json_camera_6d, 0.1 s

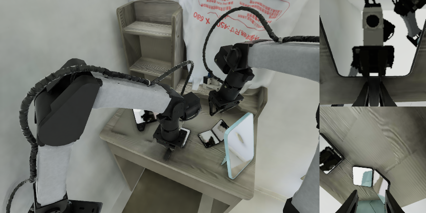R 211 19 608, -13 66 74, 91 -22 35, 41. L 40 151 607, 6 70 72, 90 27 -34, 17. Camera 555, -4 -71 -71
{"right": {"position": [0.211, 0.019, 0.608], "rotation": [-0.400, -0.715, 0.573, 0.908, -0.223, 0.355], "gripper": 0.041}, "left": {"position": [0.040, 0.151, 0.607], "rotation": [0.429, -0.665, 0.612, 0.901, 0.270, -0.338], "gripper": 0.017}}

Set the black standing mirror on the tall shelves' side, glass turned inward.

{"right": {"position": [0.211, 0.021, 0.611], "rotation": [-0.397, -0.715, 0.575, 0.909, -0.221, 0.353], "gripper": 0.040}, "left": {"position": [0.037, 0.152, 0.612], "rotation": [0.415, -0.670, 0.616, 0.908, 0.263, -0.325], "gripper": 0.000}}
